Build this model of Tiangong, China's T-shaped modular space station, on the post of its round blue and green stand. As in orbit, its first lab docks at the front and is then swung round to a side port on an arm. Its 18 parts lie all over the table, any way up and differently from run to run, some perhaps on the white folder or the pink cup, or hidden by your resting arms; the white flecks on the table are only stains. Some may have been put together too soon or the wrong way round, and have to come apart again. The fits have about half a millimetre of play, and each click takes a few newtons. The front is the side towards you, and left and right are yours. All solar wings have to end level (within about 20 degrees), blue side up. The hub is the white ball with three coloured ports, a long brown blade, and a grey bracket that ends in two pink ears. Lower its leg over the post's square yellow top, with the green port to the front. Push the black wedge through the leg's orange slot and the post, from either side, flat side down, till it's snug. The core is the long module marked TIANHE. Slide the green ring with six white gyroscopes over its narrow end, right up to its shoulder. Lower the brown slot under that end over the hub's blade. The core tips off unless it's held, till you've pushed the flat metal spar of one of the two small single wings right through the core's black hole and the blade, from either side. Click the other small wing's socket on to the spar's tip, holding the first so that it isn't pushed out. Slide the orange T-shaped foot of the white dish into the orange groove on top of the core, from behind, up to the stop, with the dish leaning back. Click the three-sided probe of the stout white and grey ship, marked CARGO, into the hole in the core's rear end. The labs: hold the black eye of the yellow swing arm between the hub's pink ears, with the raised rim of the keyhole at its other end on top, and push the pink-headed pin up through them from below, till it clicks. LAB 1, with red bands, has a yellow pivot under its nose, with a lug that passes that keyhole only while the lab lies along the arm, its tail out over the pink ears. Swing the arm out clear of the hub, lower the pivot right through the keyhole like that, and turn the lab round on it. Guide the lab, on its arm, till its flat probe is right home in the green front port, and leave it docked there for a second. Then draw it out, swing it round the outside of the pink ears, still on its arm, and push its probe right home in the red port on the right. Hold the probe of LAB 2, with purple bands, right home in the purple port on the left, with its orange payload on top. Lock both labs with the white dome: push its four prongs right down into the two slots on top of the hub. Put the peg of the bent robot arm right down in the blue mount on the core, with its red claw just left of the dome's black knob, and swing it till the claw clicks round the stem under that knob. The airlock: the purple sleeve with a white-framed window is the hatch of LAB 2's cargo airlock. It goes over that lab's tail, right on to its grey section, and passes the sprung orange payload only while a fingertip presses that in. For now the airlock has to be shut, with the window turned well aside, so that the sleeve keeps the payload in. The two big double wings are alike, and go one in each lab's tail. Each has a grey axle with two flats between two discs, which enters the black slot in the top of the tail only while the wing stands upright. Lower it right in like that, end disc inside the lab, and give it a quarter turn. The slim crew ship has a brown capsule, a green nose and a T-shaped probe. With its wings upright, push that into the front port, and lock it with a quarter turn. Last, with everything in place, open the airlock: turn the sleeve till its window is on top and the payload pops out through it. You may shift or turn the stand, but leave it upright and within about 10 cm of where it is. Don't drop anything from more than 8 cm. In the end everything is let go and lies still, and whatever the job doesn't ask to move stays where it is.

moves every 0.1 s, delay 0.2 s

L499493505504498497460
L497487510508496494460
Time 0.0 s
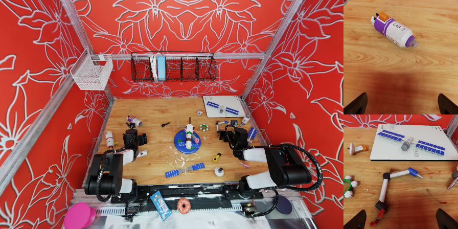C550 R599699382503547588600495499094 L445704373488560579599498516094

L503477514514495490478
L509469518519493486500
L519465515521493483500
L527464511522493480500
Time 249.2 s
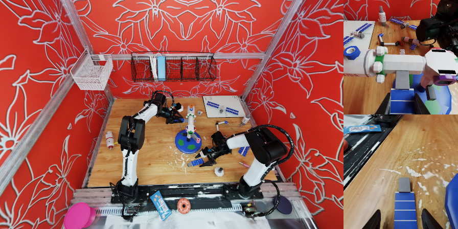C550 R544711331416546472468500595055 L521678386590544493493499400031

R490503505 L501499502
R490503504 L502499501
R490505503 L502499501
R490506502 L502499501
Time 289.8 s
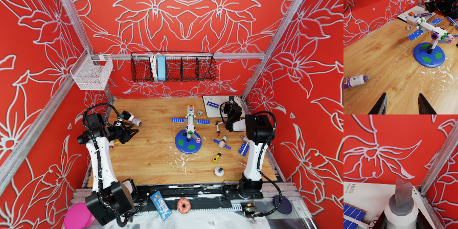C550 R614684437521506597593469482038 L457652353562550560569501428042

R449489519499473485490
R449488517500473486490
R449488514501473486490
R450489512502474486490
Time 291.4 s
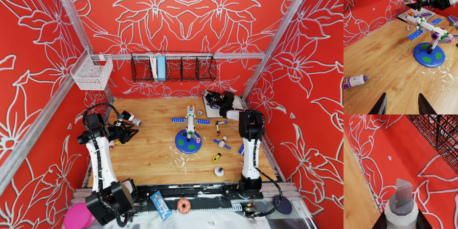C550 R567675449434504575546423544038 L457652353562550560569501428042

R464499484512475489490
R465499483513475490490
R467500482514475491490
R468502481514476492490
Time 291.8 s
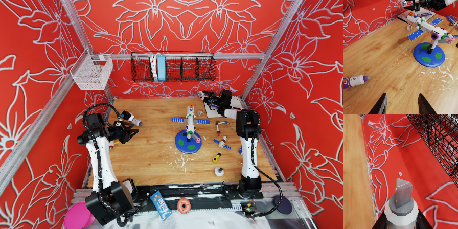C550 R558675447420503559528414542038 L457652353562550560569501428042

R470505481515477492490
R472506481516479492490
R473507482518481492490
R475507483519482492490
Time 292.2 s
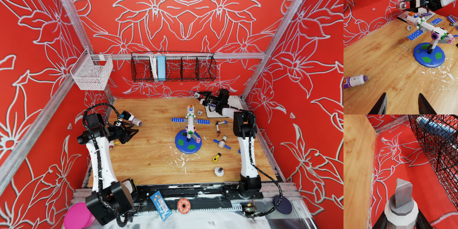C550 R550675444409501541513406531038 L457652353562550560569501428042

R477507483518484493490
R479507483516486494490
R483506484512489496490
R487504486507492497490
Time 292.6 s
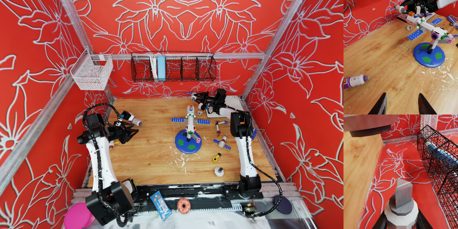C550 R544677440404500527503401511038 L457652353562550560569501428042

R490503487504495498490
R492502487502496499490
R492502485501497499490
R492498484501496499490
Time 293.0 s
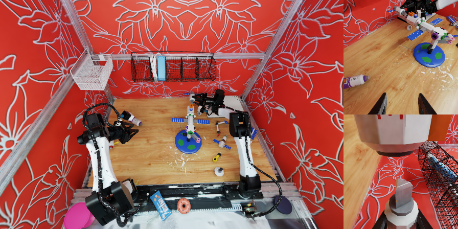C550 R542679437402501521500400502038 L457652353562550560569501428042

R492493486501497500490
R493486489502497500490
R494483491502497500490
R494481492502498500490
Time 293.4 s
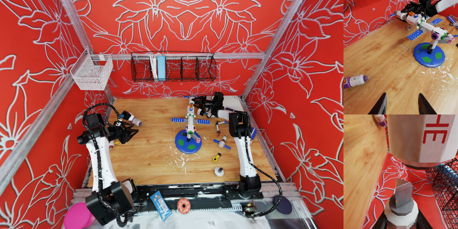C550 R541684434402502520499400502038 L457652353562550560569501428042

R494481492
R495481492
R495482494
R497484496
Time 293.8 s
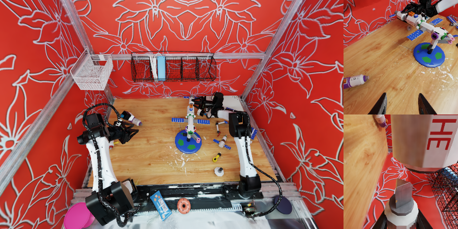C550 R541684434402502519499400502038 L457652353562550560569501428042

R499491498
hold
R501506500
R501507501
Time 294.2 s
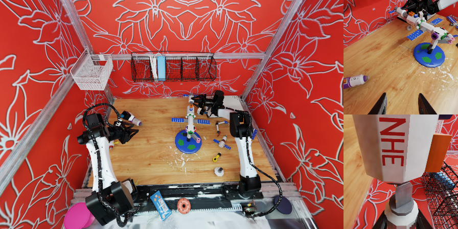C550 R540677432402501518499400498038 L457652353562550560569501428042

R500506501
R501504501
R500504501
R500503501
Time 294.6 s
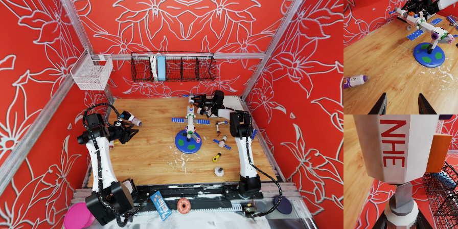C550 R540678432402501518499400500038 L457652353562550560569501428042

R500503501
R500503501
R501503501
R500503501
R500503501
R500503501
R500503501
R500503501
R501503501
R500503501
R498504501499499501490
R495505501
R495505501
R496502501
R496498501
R497495501
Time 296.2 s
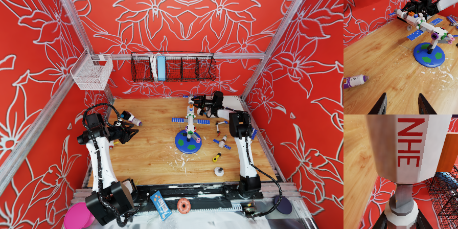C550 R539680432402501518499400502038 L457652353562550560569501428042

R497496501
R497497501
R497497501
R498499500
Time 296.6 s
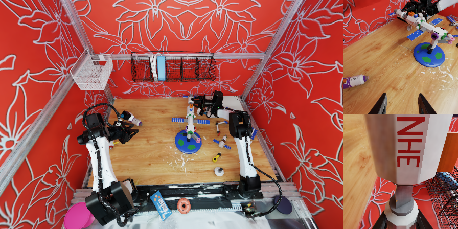C550 R539680432402501517499400501038 L457652353562550560569501428042

hold
hold
hold
hold
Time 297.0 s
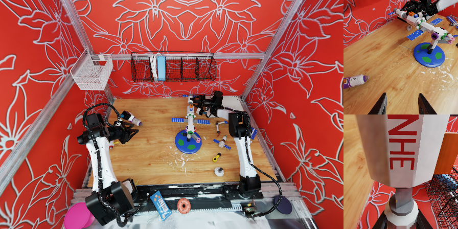C550 R538679432401500517500400501038 L457652353562550560569501428042

R501501499499499500490
R501501499
R500501498
R500500497
R500500496500498500490
R499500495
R499500495
R499500494499498500490
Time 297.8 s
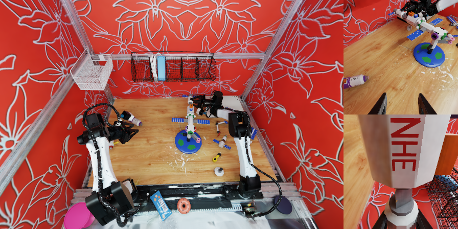C550 R538679432401500516500400501038 L457652353562550560569501428042

R499500495
R499500495
R499500496
R499500496
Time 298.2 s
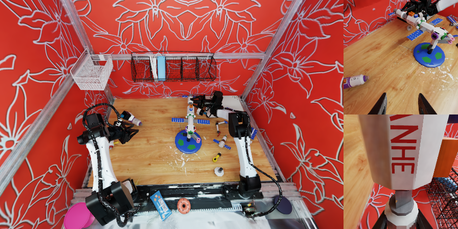C550 R538679432401500515500400501038 L457652353562550560569501428042

R499500496
R499501496
R499500497
R500499497
R500497499
R500496499
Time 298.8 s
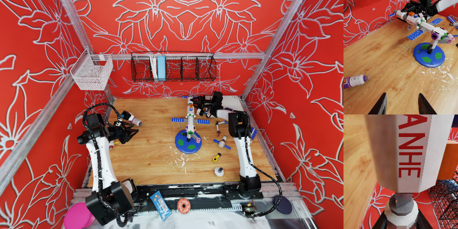C550 R538680431401501514500400502038 L457652353562550560569501428042

R500495499
R500495499
R500496499
R502495502
R504495504
R504495505
R504495506
R504493507502501500490
R505493508502503500490
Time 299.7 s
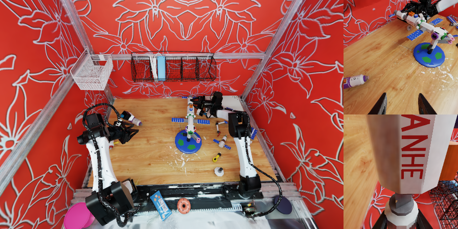C550 R538680431401501514500400503038 L457652353562550560569501428042

R506494508501504500490
R506492508502505500490
R506492507502505500490
R506492507502504500490
R506492506502504500490
R506491506502504500490
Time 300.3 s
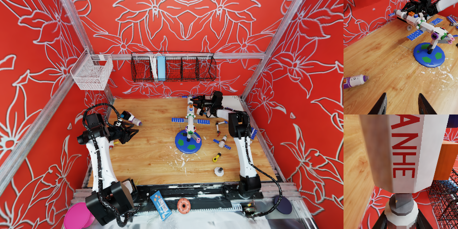C550 R538680431401500514500400502038 L457652353562550560569501428042

R506491506502504500490
R506491506502504500490
R504491505502503500490
R502493503
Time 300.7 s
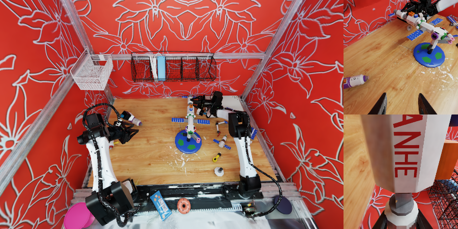C550 R538680431401500515500400502038 L457652353562550560569501428042

R502496503
R502500502
R502501502
R502500501
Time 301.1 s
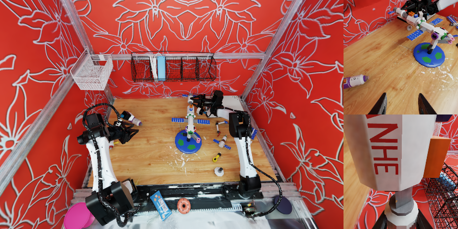C550 R538678432401500516500400501038 L457652353562550560569501428042

R501500501
hold
hold
hold
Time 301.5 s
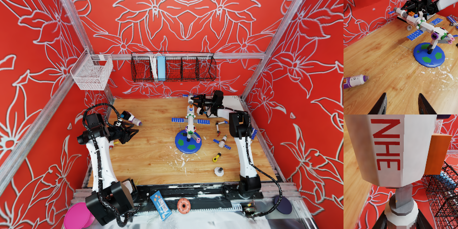C550 R539678432401500517500400501038 L457652353562550560569501428042

R497501499500498500490
R496503497
R495504497
R496506497
R497506498
R498506498
R497506498
R497506498
R498506498
R499506499
R499506499
R499505499
R499505499
R499505499
R499506499
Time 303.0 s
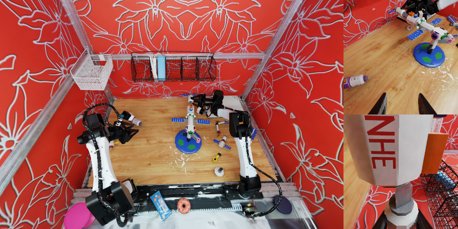C550 R539677432401500517500400500038 L457652353562550560569501428042

R499506499
R499506499
R499506499
R499506499
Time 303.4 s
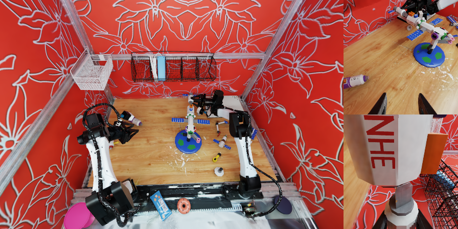C550 R539677432401500517500400499038 L457652353562550560569501428042

R499506499
R499505499
R499504500
hold
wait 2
